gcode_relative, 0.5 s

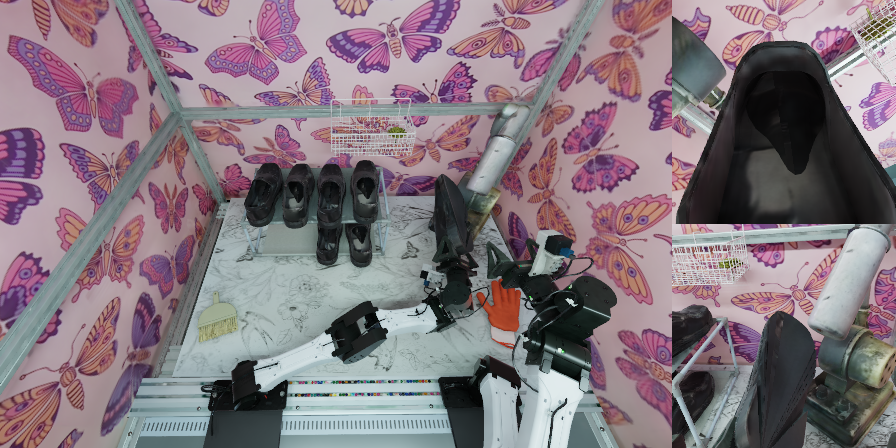R 233 -326 351, 99 10 -4, 9 -99 -3, 92. L 343 -274 202, 98 -9 19, -4 79 61, 75. Camera -127 65 868, 64 0 -77, -1 -100 -1

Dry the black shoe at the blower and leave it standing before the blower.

T1 G91 G1 X0.0 Y0.0 Z0.0 A0.0 B0.0 C0.0 S92.4
T2 G91 G1 X-0.5 Y0.2 Z-1.2 A0.2 B-0.3 C0.3 S34.1
